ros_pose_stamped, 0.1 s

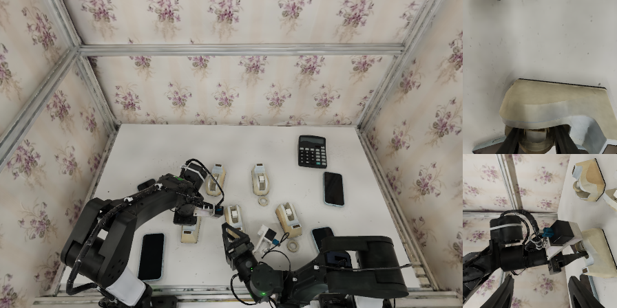R 169 62 157, 87 50 -1, 0 -1 -100, 57. L 270 183 52, 17 -1 -99, -98 8 -17, 36. Camera -135 59 870, 64 -2 -77, -1 -100 1
right_pose: {position: {x: 0.1693, y: 0.0622, z: 0.1566}, orientation: {x: -0.617, y: 0.353, z: -0.355, w: 0.608}}
right_gripper: {position: 0.0569}
left_pose: {position: {x: 0.2699, y: 0.1832, z: 0.0516}, orientation: {x: -0.675, y: 0.733, z: -0.061, w: 0.062}}
left_gripper: {position: 0.0359}

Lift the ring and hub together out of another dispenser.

right_pose: {position: {x: 0.1711, y: 0.0604, z: 0.1565}, orientation: {x: -0.617, y: 0.352, z: -0.354, w: 0.609}}
right_gripper: {position: 0.0577}
left_pose: {position: {x: 0.2729, y: 0.1825, z: 0.0637}, orientation: {x: -0.674, y: 0.731, z: -0.081, w: 0.068}}
left_gripper: {position: 0.0304}
